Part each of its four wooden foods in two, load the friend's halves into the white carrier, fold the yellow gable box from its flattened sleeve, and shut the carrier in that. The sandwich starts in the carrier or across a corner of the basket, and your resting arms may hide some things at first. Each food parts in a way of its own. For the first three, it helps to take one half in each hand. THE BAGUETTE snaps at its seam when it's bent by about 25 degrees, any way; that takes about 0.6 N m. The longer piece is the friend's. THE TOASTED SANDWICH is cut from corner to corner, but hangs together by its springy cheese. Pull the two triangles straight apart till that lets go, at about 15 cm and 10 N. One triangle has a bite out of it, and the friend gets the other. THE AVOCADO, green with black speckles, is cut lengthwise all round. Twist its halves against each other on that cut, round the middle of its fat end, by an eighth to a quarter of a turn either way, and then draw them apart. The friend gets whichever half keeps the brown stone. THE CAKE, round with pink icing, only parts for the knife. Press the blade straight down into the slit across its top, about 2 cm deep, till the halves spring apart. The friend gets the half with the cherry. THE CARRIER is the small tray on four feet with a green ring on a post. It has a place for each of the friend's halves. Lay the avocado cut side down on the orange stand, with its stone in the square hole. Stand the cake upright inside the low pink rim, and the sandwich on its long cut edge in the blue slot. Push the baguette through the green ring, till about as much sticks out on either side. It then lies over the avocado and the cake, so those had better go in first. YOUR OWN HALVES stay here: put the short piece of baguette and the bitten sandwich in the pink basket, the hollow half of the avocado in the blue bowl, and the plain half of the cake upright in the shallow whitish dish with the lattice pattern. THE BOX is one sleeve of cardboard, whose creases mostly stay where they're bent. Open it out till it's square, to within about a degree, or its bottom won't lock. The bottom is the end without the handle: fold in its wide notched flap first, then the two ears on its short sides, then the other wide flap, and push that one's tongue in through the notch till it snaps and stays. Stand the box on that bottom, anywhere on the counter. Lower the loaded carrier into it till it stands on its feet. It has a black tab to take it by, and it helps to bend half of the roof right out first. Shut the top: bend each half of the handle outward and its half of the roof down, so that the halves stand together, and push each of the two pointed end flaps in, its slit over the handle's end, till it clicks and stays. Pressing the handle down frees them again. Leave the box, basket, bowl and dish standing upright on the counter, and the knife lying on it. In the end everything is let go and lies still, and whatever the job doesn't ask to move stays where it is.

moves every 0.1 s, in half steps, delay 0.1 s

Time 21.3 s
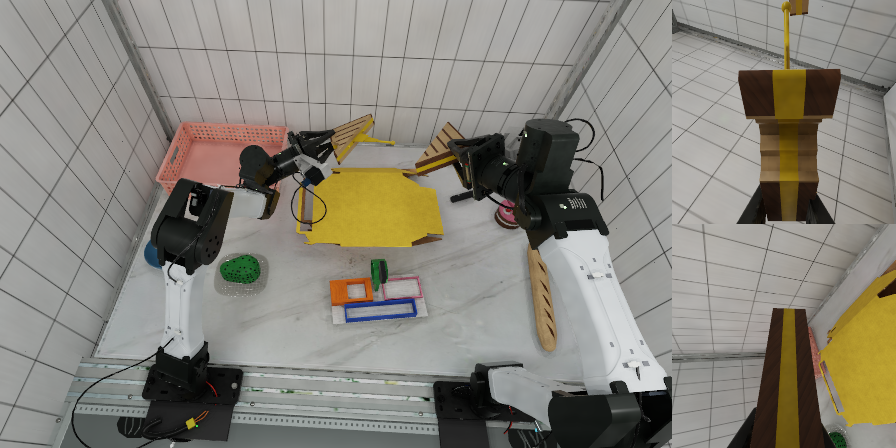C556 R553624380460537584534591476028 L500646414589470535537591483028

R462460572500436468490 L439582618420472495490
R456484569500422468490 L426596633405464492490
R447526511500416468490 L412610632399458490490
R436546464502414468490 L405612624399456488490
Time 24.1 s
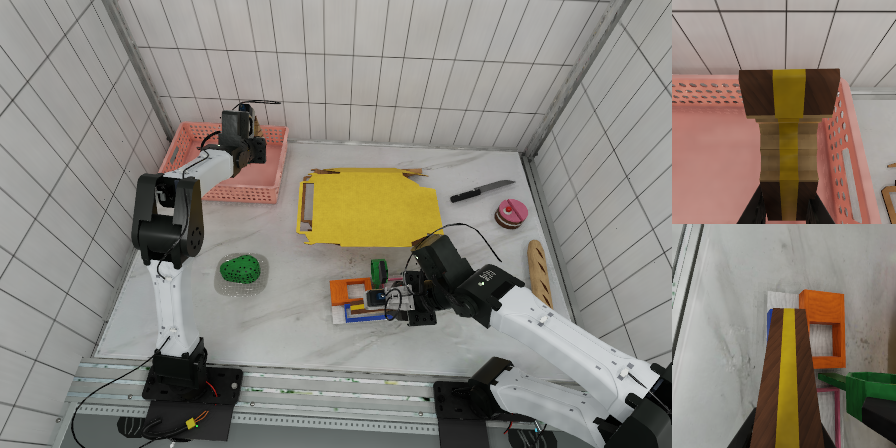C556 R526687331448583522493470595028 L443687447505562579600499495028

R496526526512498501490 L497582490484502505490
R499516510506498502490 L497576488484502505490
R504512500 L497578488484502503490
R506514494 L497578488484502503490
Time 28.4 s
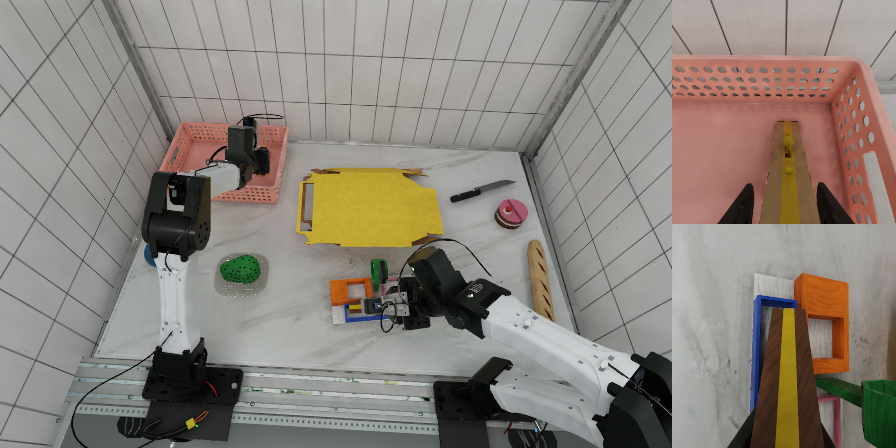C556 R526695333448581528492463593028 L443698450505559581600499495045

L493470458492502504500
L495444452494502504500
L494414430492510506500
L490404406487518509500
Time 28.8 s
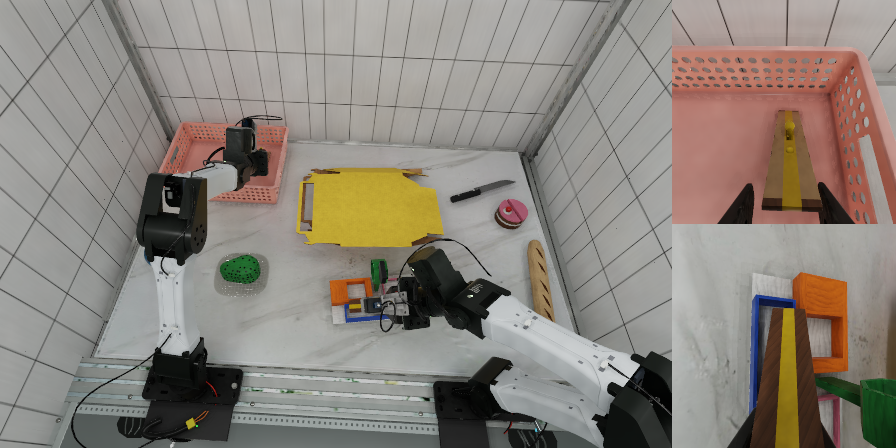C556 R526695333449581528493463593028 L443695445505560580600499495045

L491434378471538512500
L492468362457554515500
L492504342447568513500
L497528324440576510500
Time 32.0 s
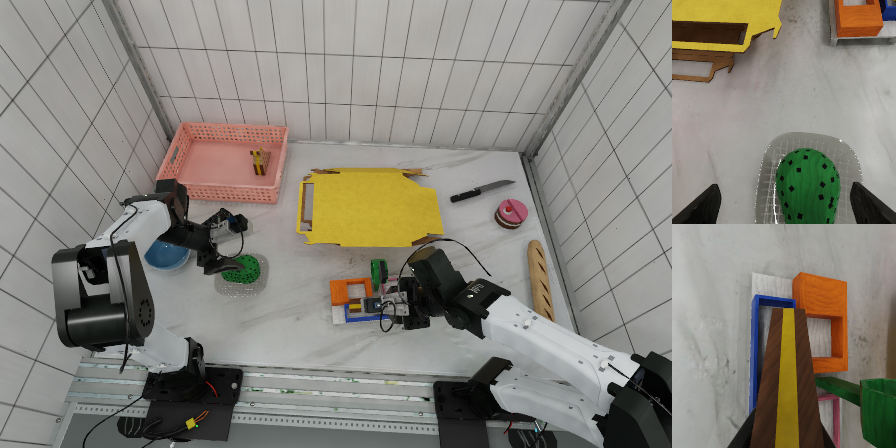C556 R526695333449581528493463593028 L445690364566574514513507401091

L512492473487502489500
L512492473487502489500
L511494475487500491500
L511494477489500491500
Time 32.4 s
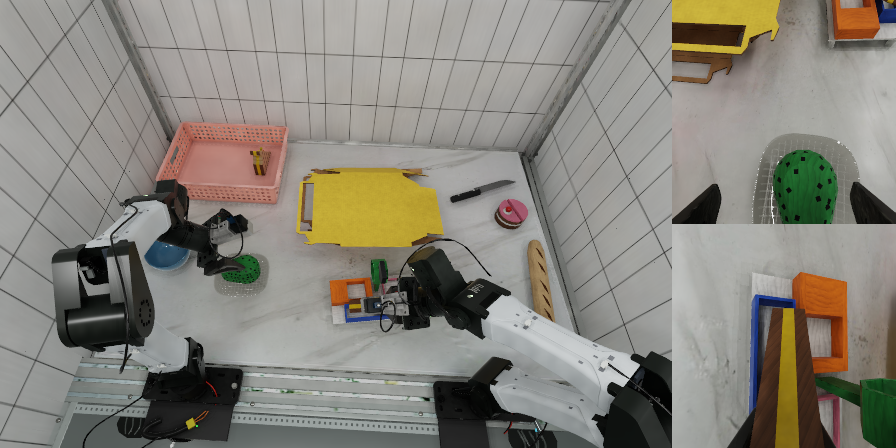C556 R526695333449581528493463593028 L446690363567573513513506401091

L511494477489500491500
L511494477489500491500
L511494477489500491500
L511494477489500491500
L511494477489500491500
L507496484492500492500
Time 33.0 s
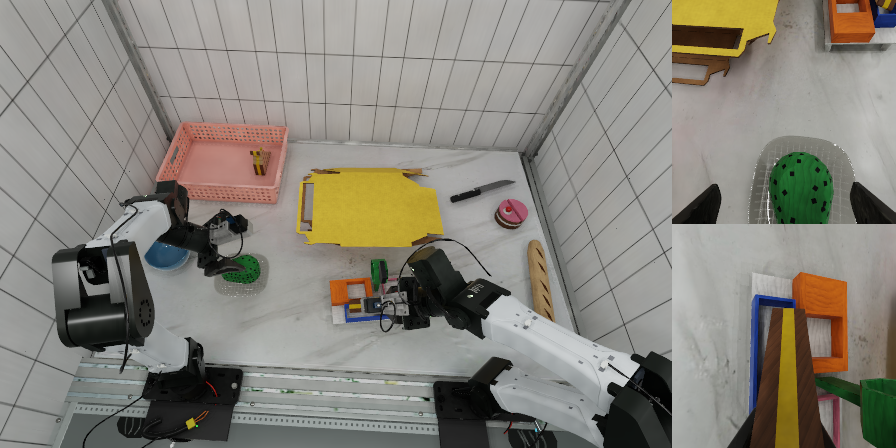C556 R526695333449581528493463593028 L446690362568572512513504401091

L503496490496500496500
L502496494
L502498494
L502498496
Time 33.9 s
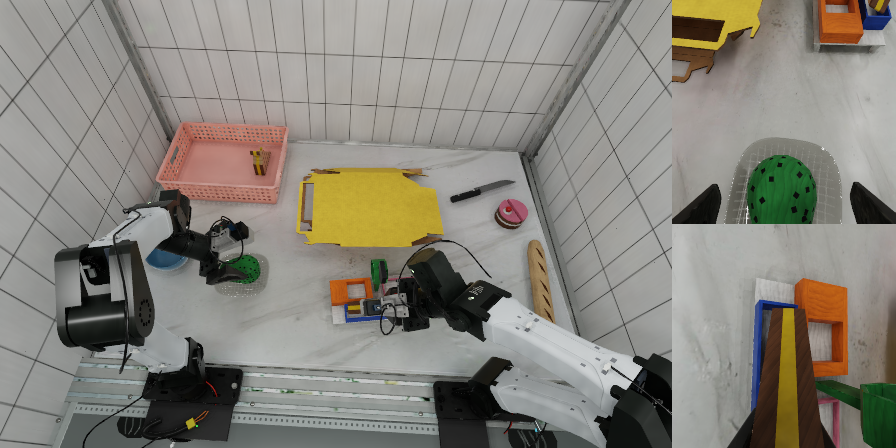C556 R525695332448580528491462592028 L447694358570571509513499401091

R507518486 L499554512
R508514492 L499540512
R507516490 L499524514
R507518488 L499512512
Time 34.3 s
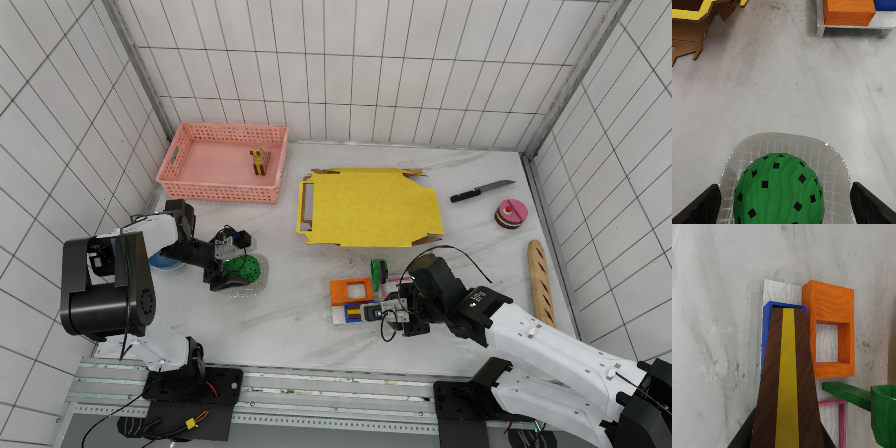C556 R525695330447580529491461592028 L447701358570571509513499401091

R507518488 L498506508
R507518490494504498490 L500506504
R508520494482502495490 L500506502
R508524498472502494490 L500506502
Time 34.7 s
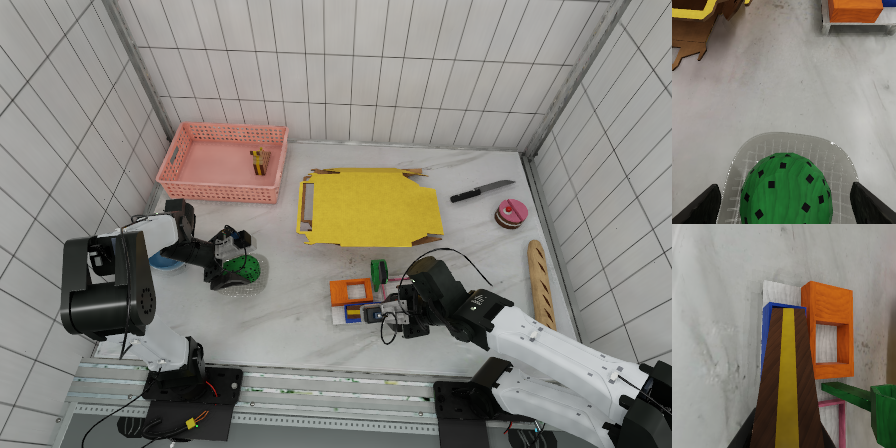C556 R525695330447579530492460591028 L447701359570571510513501401091

R508524498462502494490 L500506502
R506516498458500497490 L500506502
R506520494456498495490 L500508502
R508522494456498495490 L500506502
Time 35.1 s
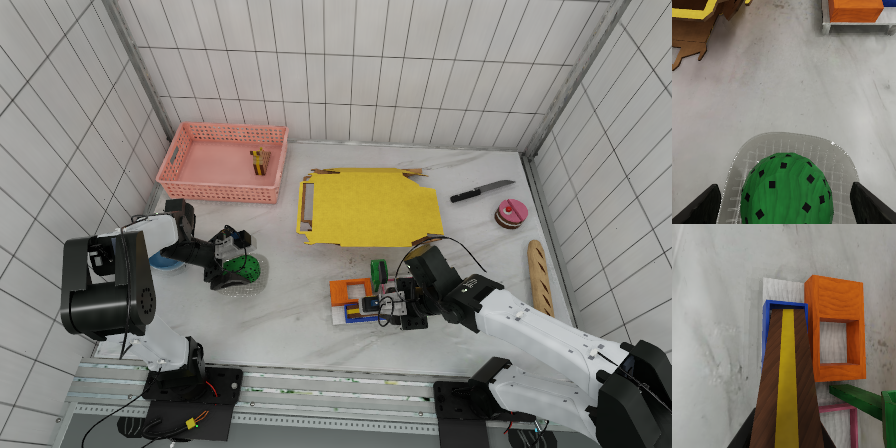C556 R525697332448583519493473596028 L447701359570571510513501401091

R508522494455498493490 L500504502
R508520492456498495490
R505512488466498496490
R507512482474498498490
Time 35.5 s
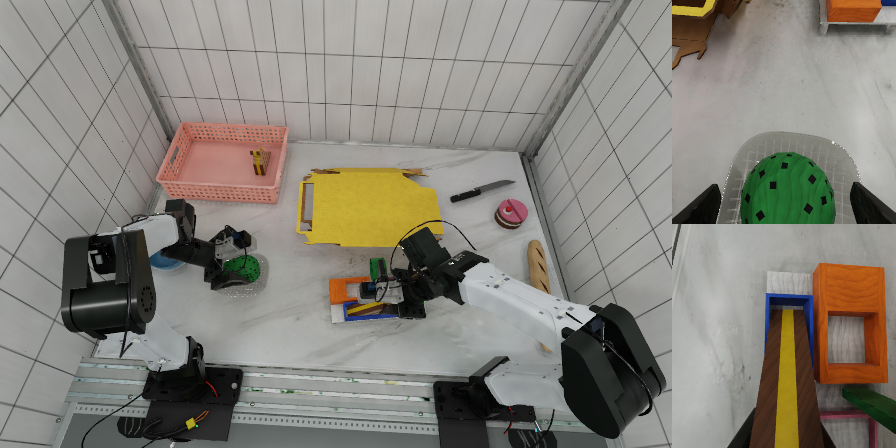C556 R525699334450586505492490599028 L447702360570571510513501401091

R509510475482498497490
R509510475482498497490
R509510475482498497490
R509510475482498497490
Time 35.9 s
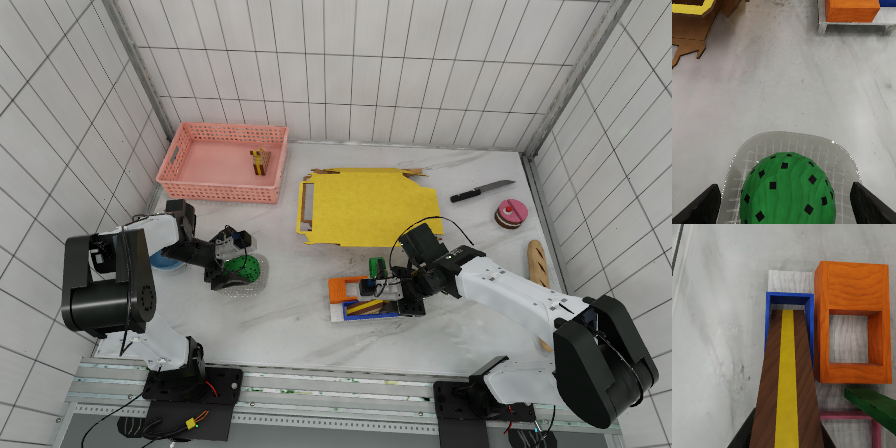C556 R525699335450586502492492599028 L447702360570571510513501401091

R509510475484500497490
R509510477484500497490
R509510477484500497490
R509510477484500497490
R509510477484500497490
R509510477484500497490
R507508480484500497490
R507508480486500497490
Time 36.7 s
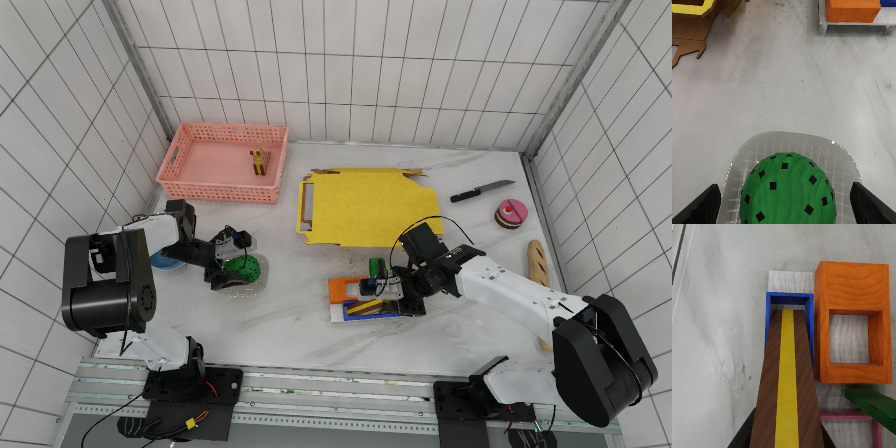C556 R525699335450586501491494599028 L447702360570571510513501401091

R507508480488500497490
R507508482490500497490
R505508484492500498490
R505508484492500498490
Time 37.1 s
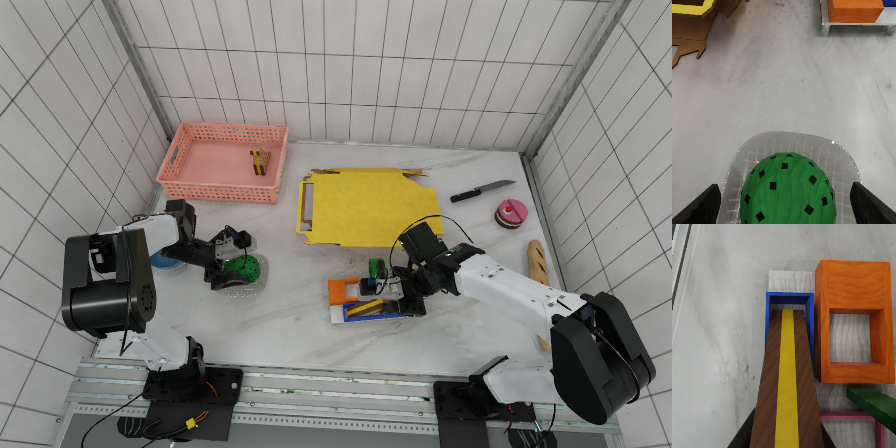C556 R525699334450586499491496600028 L447702360570571510513501401091

R505508484492500496490
R505508484492500498490
R505508484492500498490
R505508486492500498490
R505508484492500498490
R505508484492500496490
R505508484492500496490
R505508484492500496514 L500500500500500500460
R507508486492500496513 L500500500500500498460
R519486487492500496512 L500464504502500500460
R530464494 L498428506504500500460
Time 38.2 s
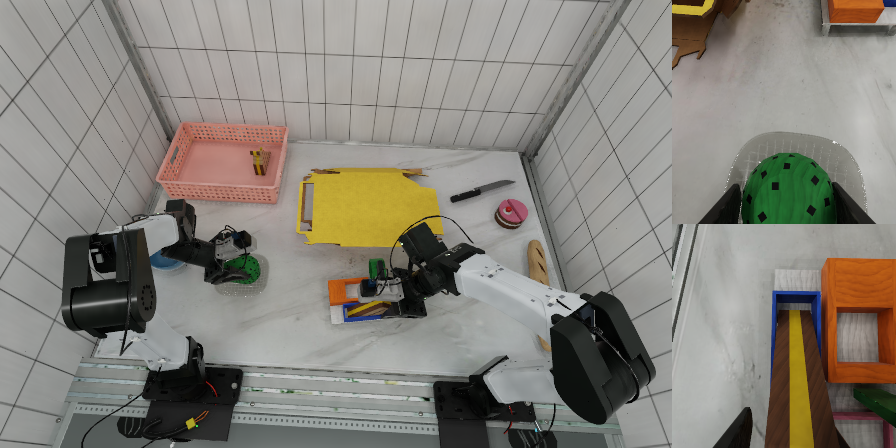C556 R525700333450587497491498600039 L447702360570571510513501401063

R538420504500502498500 L504390508498490498460
R543386509506500500500 L510368505490482495460
R521360515512498503500 L522386499471466488490
R505356510514498503500 L530416494453454483490
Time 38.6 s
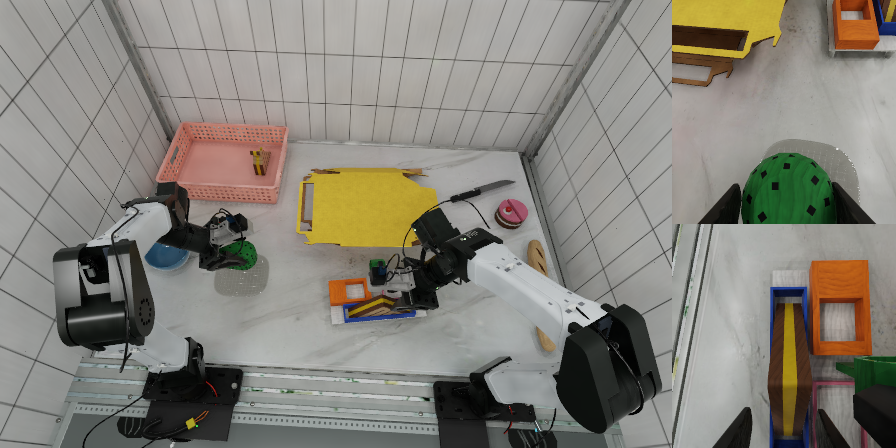C556 R530688335450587498494499600040 L447688364569571514517503402063

R483366511518500505500 L538452492439446478490
R469372518524502507500 L538468498432442476490
R450382529533506514540 L536460506434440476490
R437386546539512520540 L537448514438438474490
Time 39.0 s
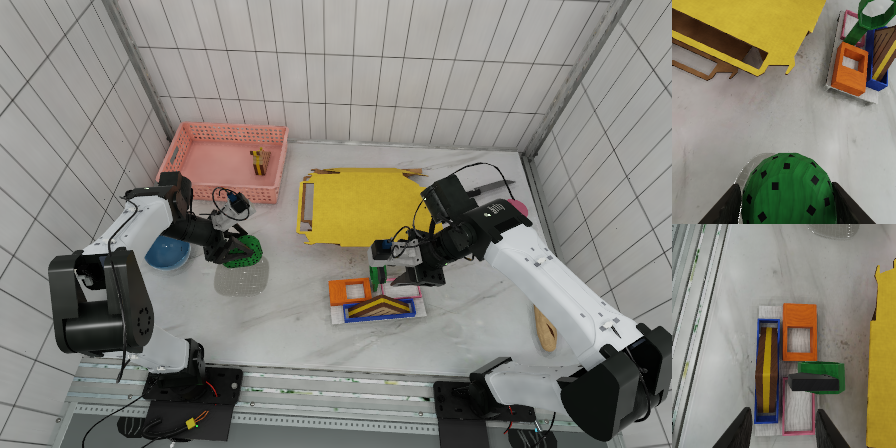C556 R526665338445583506492488599049 L451682363572569512539475411063

R427388557544516527534 L539438516440438474490
R418380569548520535514 L539436516440440474490
R412368569551520545507 L541430514442442473490
R410354566551520551500 L541424514442442471490
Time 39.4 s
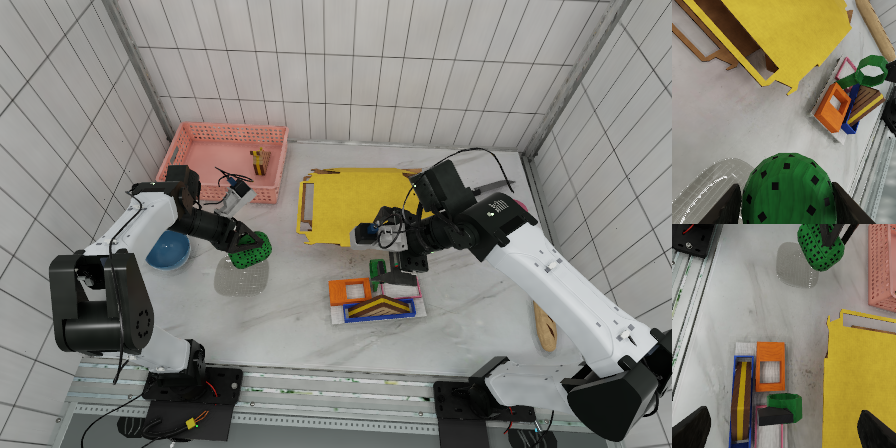C556 R514652342436575518496473596091 L456678364575565511557445438063

R413360559547518551500 L541424512442444471490
R417366555541518550500 L541422510440446472490
R433402552532516538500 L541422510440448472490
R445436551524516527500 L542420505440450472490
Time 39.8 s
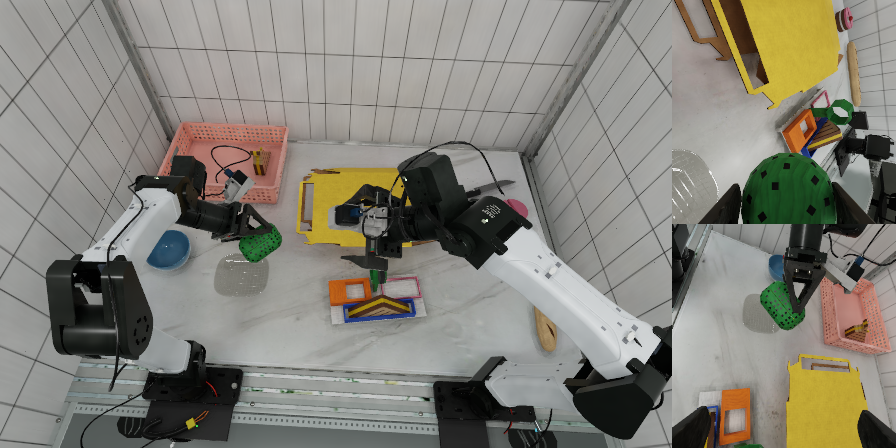C556 R501638346424557530505459591091 L462671365579561511562425475063

R465458546519514517500 L542420501440452472490
R478464537517514513500 L542418499438454472490
R490460531517512513500 L540416500438454472490
R494458526517510513500 L540416498436456472490
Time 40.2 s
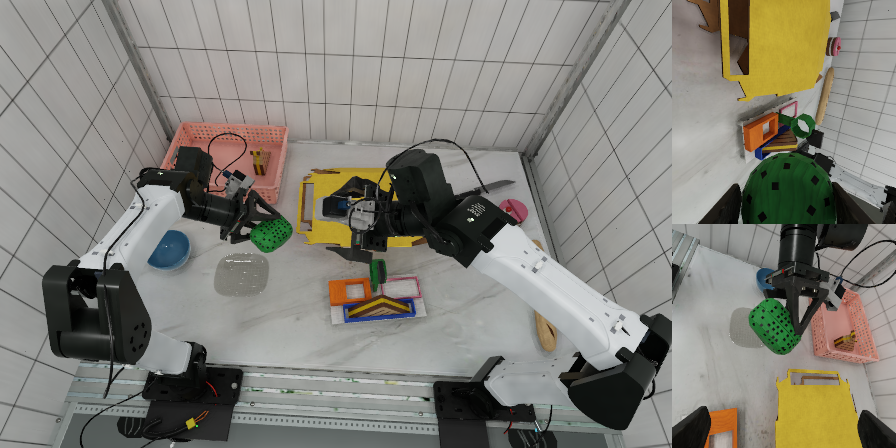C556 R497637349422553533508457590091 L468663365582556510554417515063

R493460524515510511500 L540416494436458472490
R495462522515510511500 L540416492434460472490
R495464522513510511500 L537414488434462472490
R495464522515510511500 L537414486434464474490
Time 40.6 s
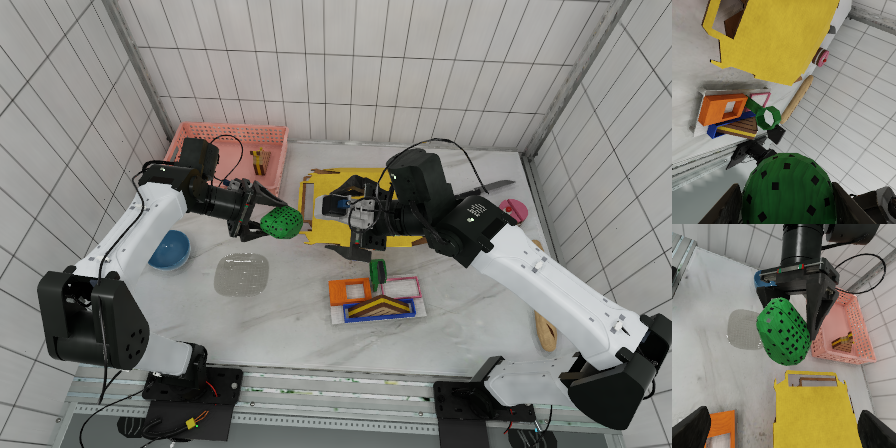C556 R496636350422552534509456589091 L473656364586551508539425553063

R495464522515510509500 L533418484438468476490
R495464522515510509500 L531422484445472477490
R495464522515510509500 L523432489459478480490
R495464520513508509500 L519440491469484484490
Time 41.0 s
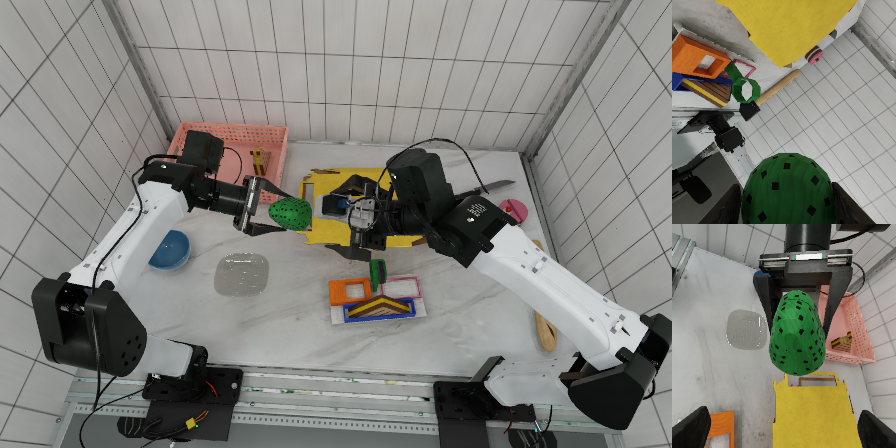C556 R496636350422552534509456589091 L478649362589546506523444580063

R495464520513508509500 L514450493485490489490
R495464520513508509500 L510456495497494490490
R495464520513508509500 L506462496504496492490
R495464520513508509500 L506464498508498494490
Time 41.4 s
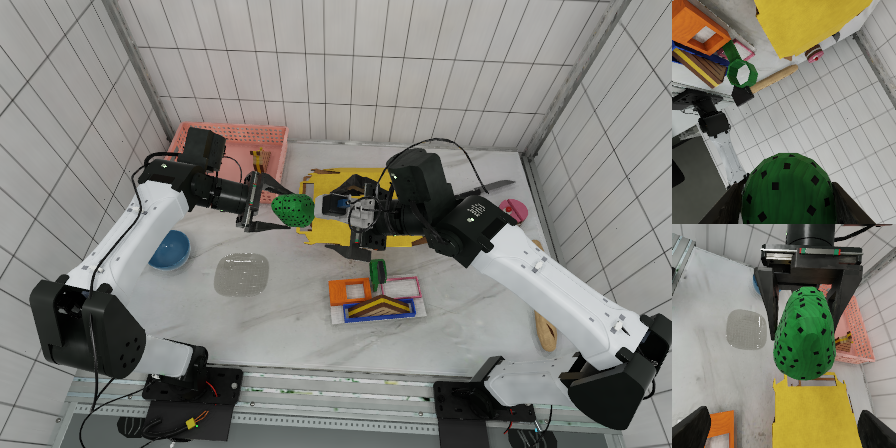C556 R496636350422552534509456589091 L479647362590544505517455588063

R495464520513508509500 L504464496510500493490
R495468518513508509500 L504466496512500493490
R495476514510506507500 L504466496512500495490
R496486508506504506500 L504466496512500495490
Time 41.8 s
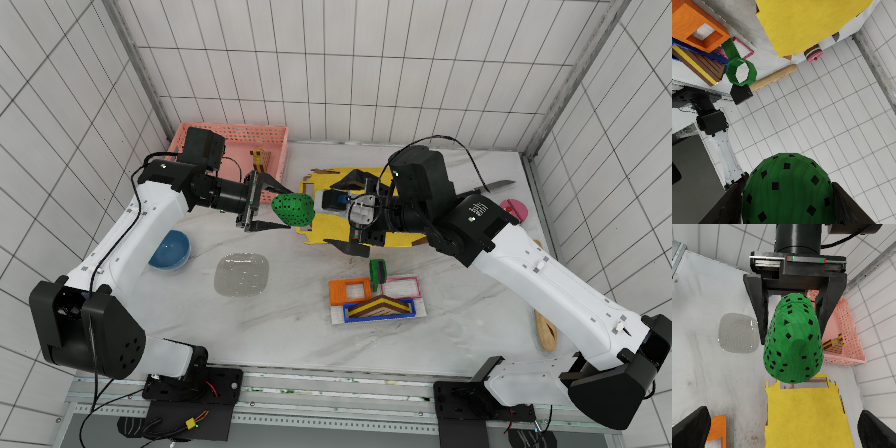C556 R496633352421549538512453587091 L479646362590543505516456588063

R498490504504502504500 L504466496512500495490
R498492502 L504466498512500495490
R500494502 L504466496512500495490
R500494502 L504470498512500495490
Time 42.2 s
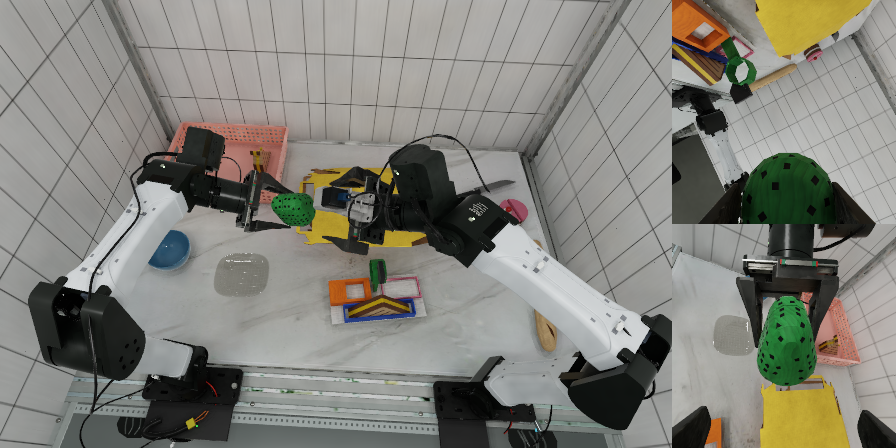C556 R496633352421548539514452587091 L479646361590543506516456588063

R500494502 L504476500510500495490
R500494502 L504478500508500496490
R500494502 L504478500508502496490
R500496502 L504480500508502496490
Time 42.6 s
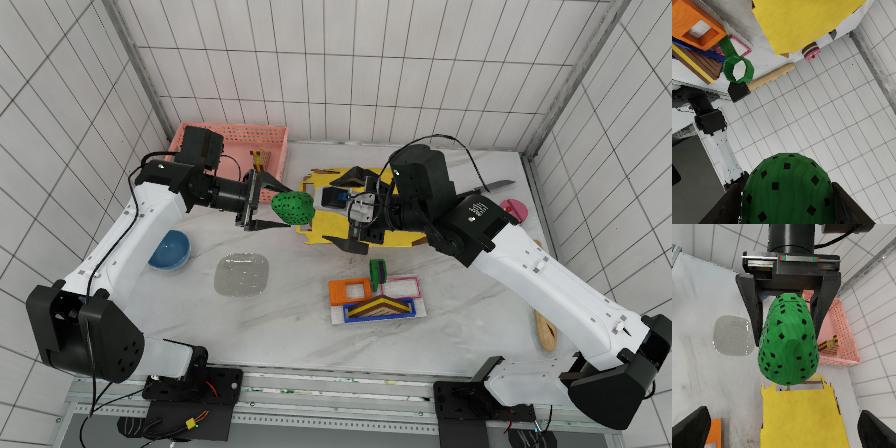C556 R496632352421548539514452587091 L479645361590543506515455588063

L504480498508502496490
L504480500508500498490
L504480500508500498490
L504480500508500498490
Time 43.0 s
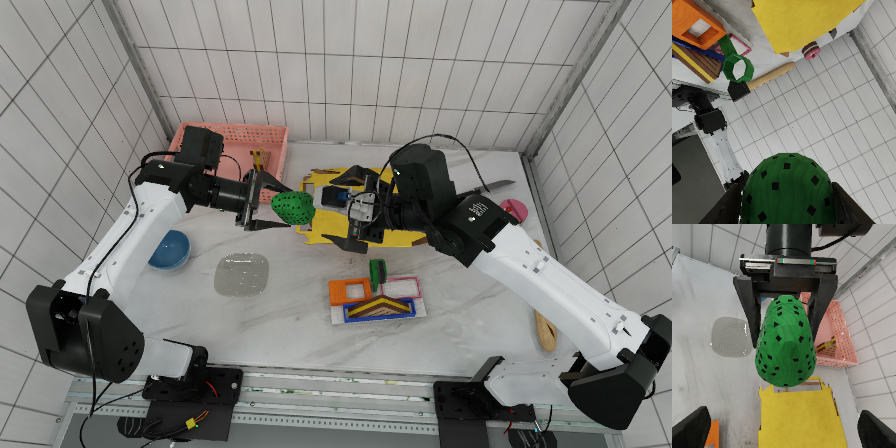C556 R496632353421547539514451586091 L479644361590542506515455588063

L502480500508500498490
L502480500508500498490
L502482500508500498490
L502484500508500498490
L502484500508500498490
L502486500506500498490
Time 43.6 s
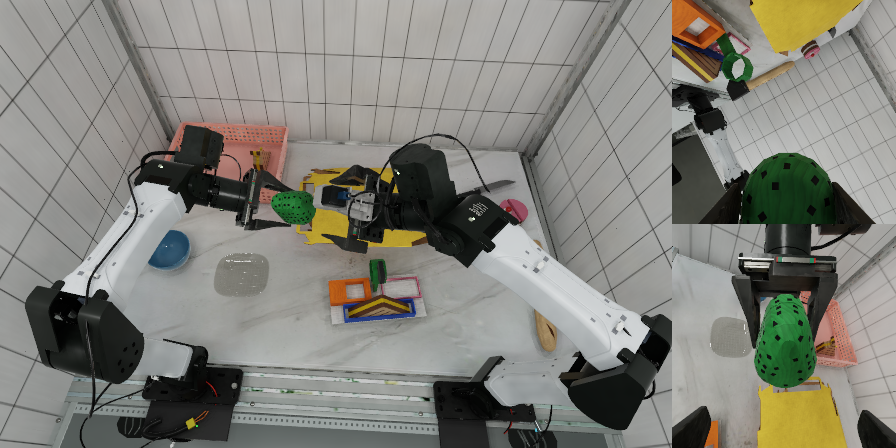C556 R496632353421547540515451586091 L479644361590542506515454588063

L502486500506500498490
L502486500506500498490
L502486500506500498490
R490510507 L502486500506500498490
R479518515 L502486500506500498490
R467524522 L502488500506502498490
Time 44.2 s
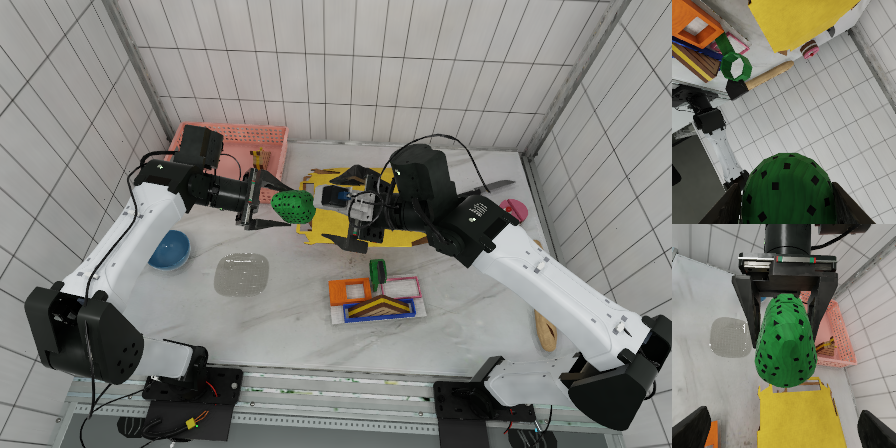C556 R495631353421546540515451586091 L479643361591542507515453587063

R458532527 L502492500
R465532522 L502496500
R467528520 L500498500
R471520518
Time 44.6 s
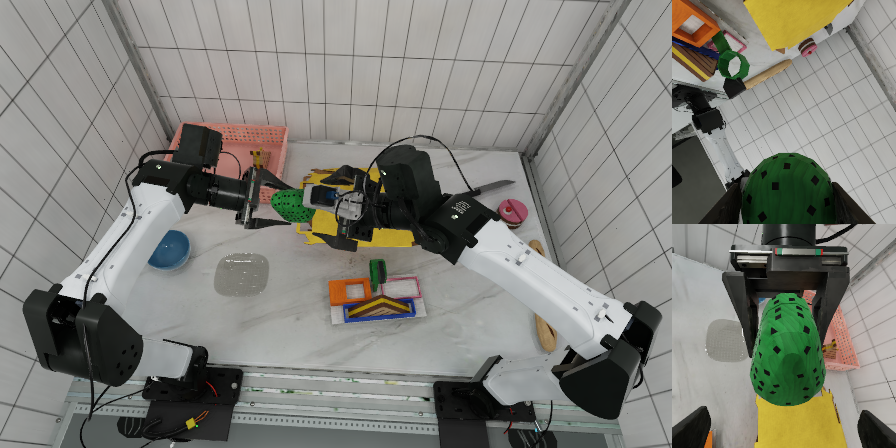C556 R491635355421546540515451586091 L479642361591541507515452587063

R469520518
R475522516
R477518513
R479514513
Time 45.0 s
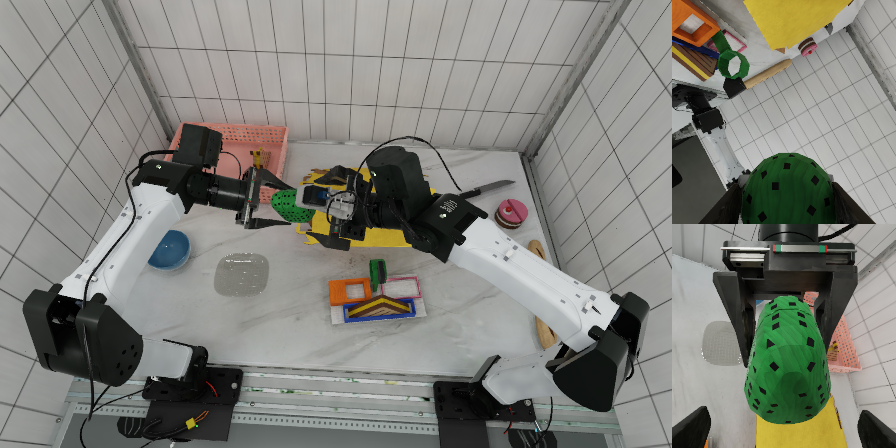C556 R488636357421546540515451586091 L479642361591541507515452587063

R475516514
R475518516
R475516516
R479512513
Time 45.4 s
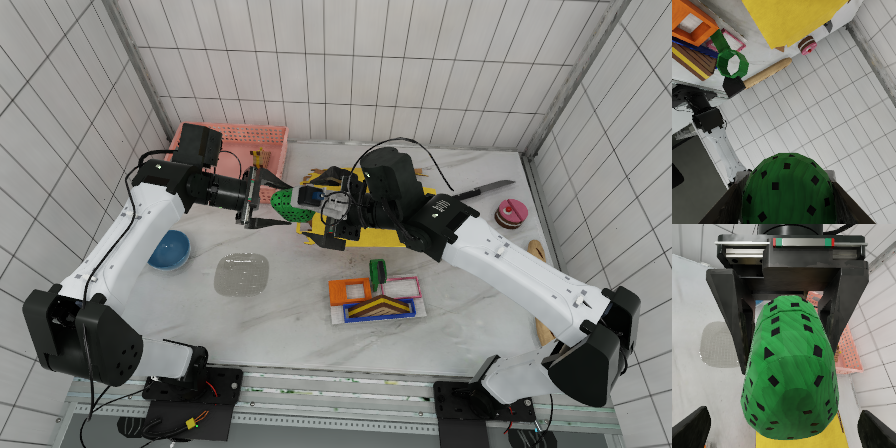C556 R486638358421547540515451586091 L480642361591541507515451586063

R483506511
R486502507
R488502507
R488502507
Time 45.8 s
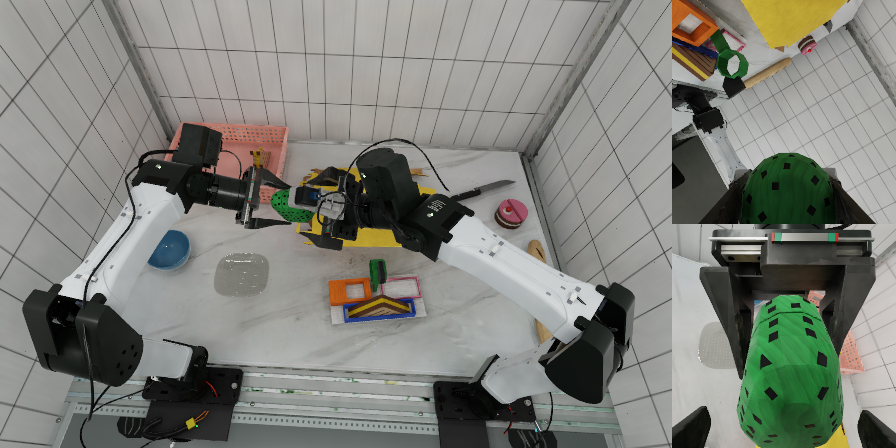C556 R485639359421547540515451586091 L480642361591541507515451586063

R488504507
R488504507
R488504507
R488502507
R488504507
R490502505
R492496504
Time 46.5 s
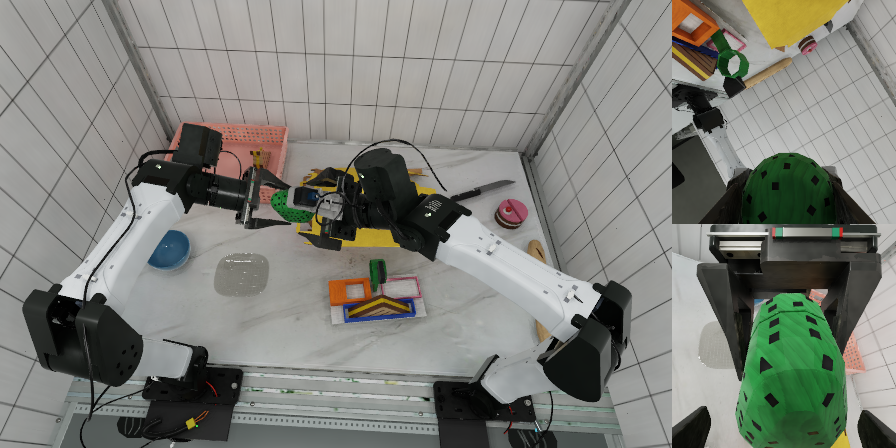C556 R485640359421547540515452586091 L480642361591541507515451586063

R492494504
R492494504
R492494504
R492494504
R492494504
R494496502
R496498502
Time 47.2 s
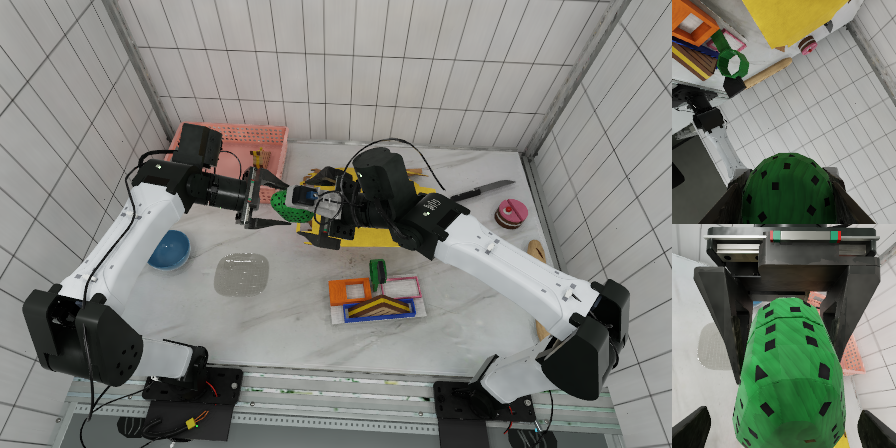C556 R484639359421547540514451586091 L480642361591541507515451586063

hold
hold
R500500500500500500460
R500500500500500500460
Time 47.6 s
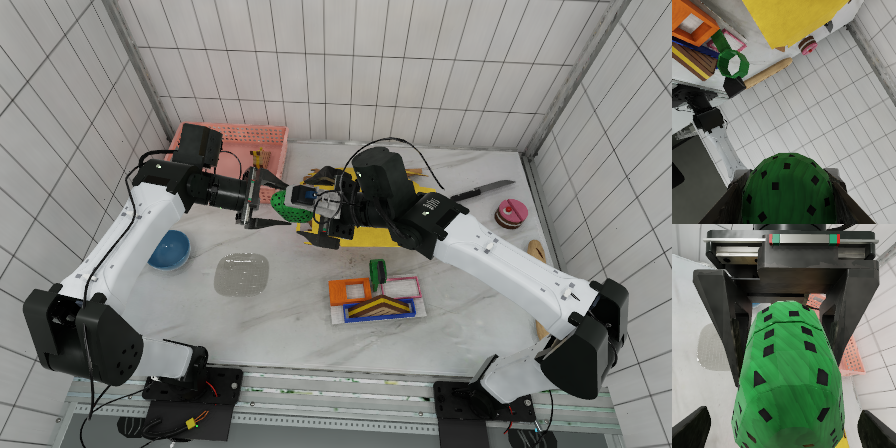C556 R484639359421547540514451586083 L480642361591541507515451586063

R500500500500500500460
R500500500500500500460
R500500500500500500460
R500500500500500500460
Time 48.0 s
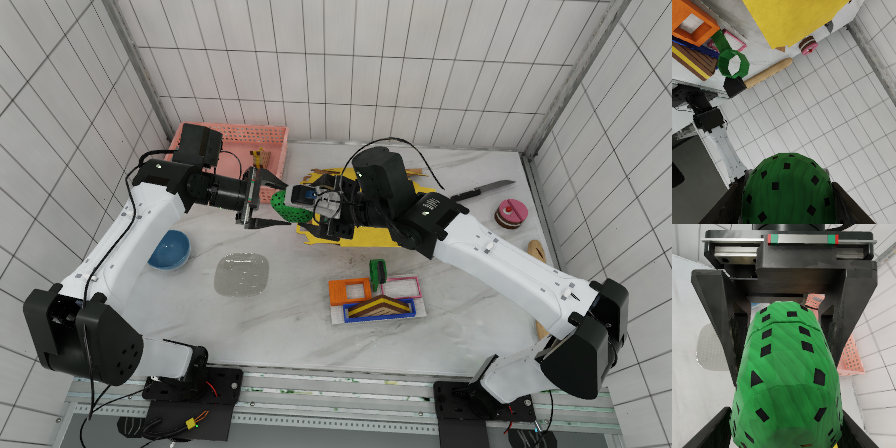C556 R484639359421547540515451586063 L480642361591541507515451586063

R500500500486504505490 L500500502514496495490
R500500498475506510490 L500500502526492492490
R500500498463510512490 L500498502537488488490
R498494498455512517490 L500492506547486485490
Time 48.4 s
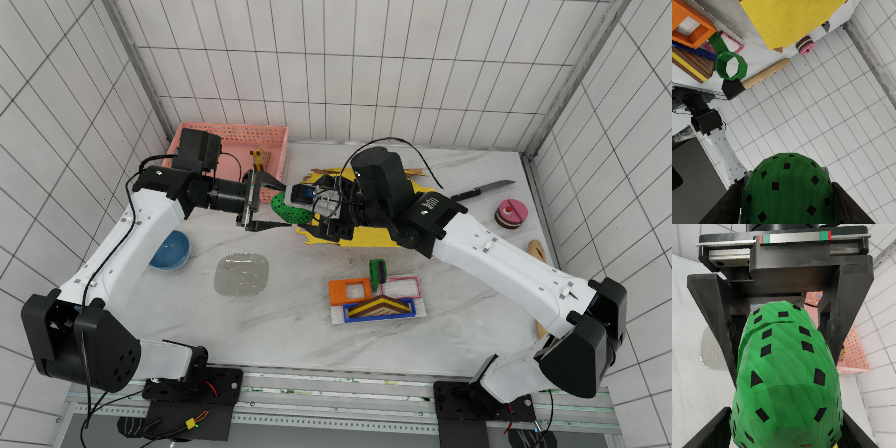C556 R484640359421549538516456588063 L479643361592539510513448584063

R498490498455512519490 L503488510549486485490
R500490502453512521490 L505486514551486485490
R502488502453514521490 L505484514553486485490
R500488502453512521490 L505486514553484485490
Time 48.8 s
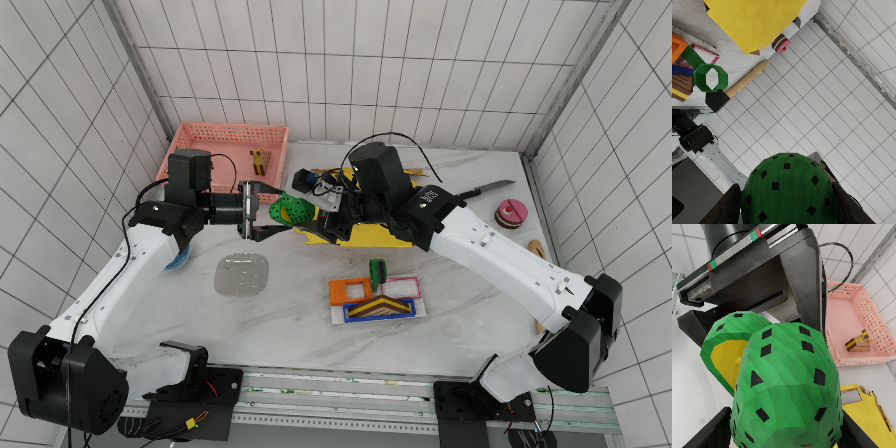C556 R483641358420551532524478595063 L479643360593529522504431572063

R500488502455512521490 L505484512553484485490
R500486502455512521490 L505482512553484485490
R498484502469508518490 L503480510541488487490
R496480500483504513490 L500480508529490490490
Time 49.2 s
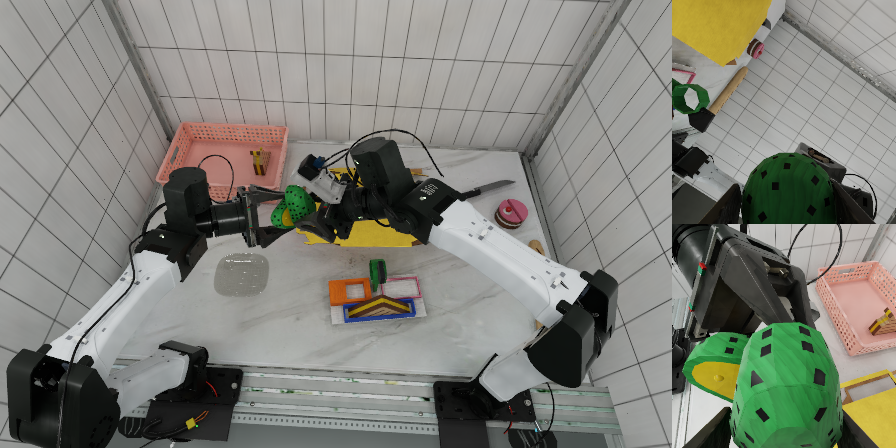C556 R484642358419553526532501595063 L479644361593518532496418557063

R496480500493500510490 L500478506522492495490
R496482498496498508490 L500482504516494495490
R512482493498496506490 L485492509514494497490
R525482486498496506490 L471498512512494497490
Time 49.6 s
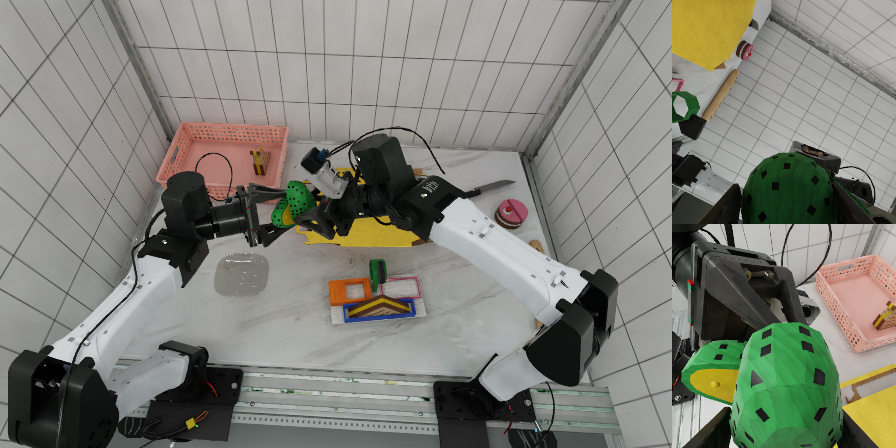C556 R484641359419552526535507594063 L480643362593514534493415552063

R535480482500496506490 L463502514512496497490
R533482484 L471506510510496499490
R535486480 L476508507510498499490
R531490478 L480514507508498502490
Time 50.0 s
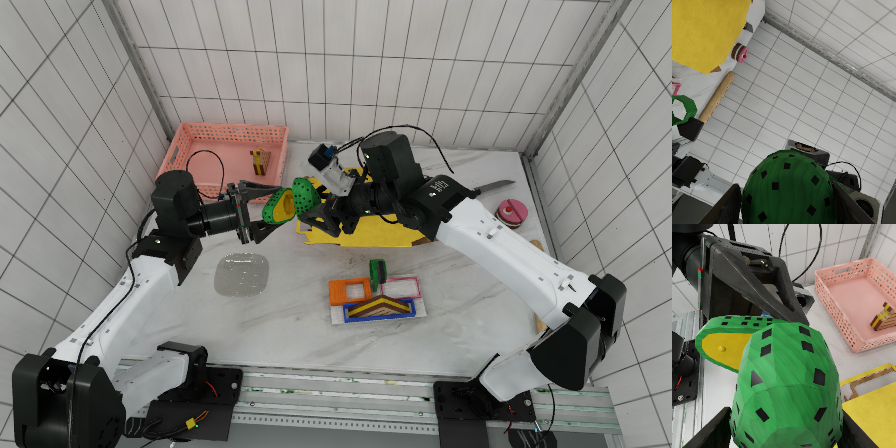C556 R486639359418550527535508593063 L475642363593511535491414550063

R533496478 L477516509506496502490
R533496478 L477518511506496502490
R533494478 L479518511504496502490
R531492476500494500490 L481520511504496502490
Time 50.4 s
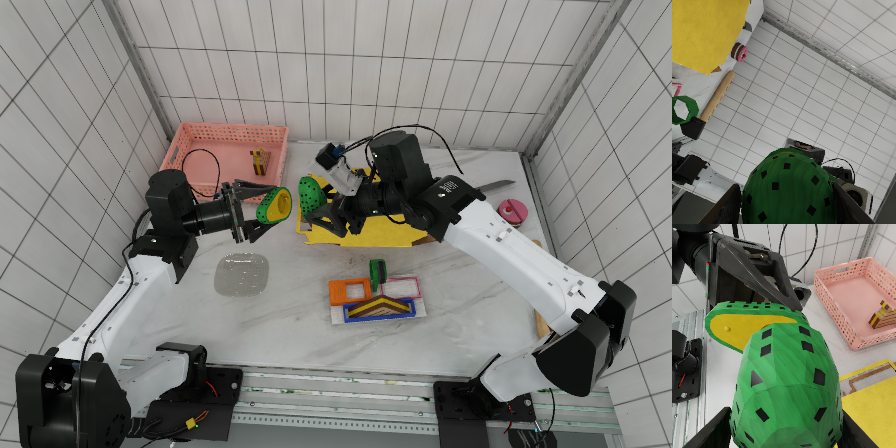C556 R489638358418550527535508593063 L472642364593510535491413549063

R531494476500494500490 L481520509504496504490
R525496478500494500490 L486518507506496504490
R519498481502494500490 L490516507504494504490
R515500483502494500490 L494516506502494502490
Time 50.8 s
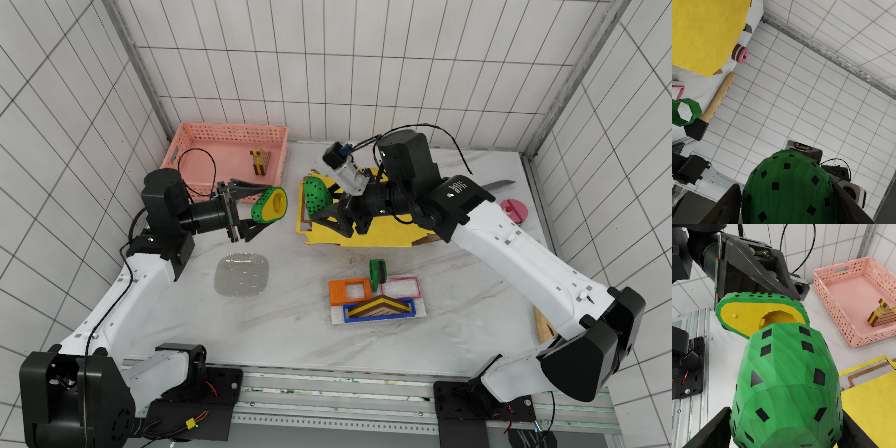C556 R492637357417550527535509593063 L470642364593510534492413548063

R513502483502494500490 L494516506502494502490
R513502483 L494516506502494502490
R513500483 L494516506502494502490
R513498485 L494516506502494502490
